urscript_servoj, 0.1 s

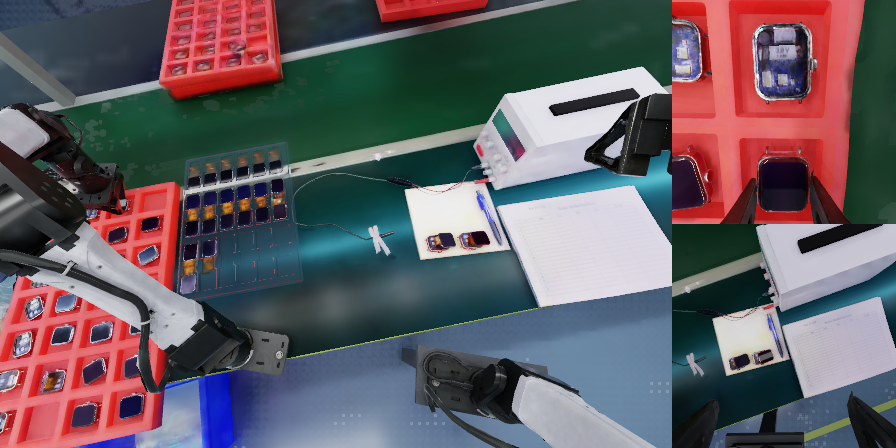R joints -13 77 100 -85 -5 -11, 272 -277 297, 47 -1 -88, -1 -100 1, 92. L joints 51 125 98 -55 -12 -57, 257 597 24, -9 23 -97, 95 31 -1, 36. Camera 57 3 547, 37 12 -92, 15 -99 -7
servoj([-0.2279, 1.3497, 1.7411, -1.4921, -0.0905, -0.1926]) # right
rq_move(0) # right
servoj([0.8831, 2.1859, 1.7020, -0.9666, -0.2088, -0.9904]) # left
rq_move(155) # left

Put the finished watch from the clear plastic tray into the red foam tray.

servoj([0.8823, 2.1925, 1.6876, -0.9521, -0.2085, -0.9893]) # left
rq_move(185) # left
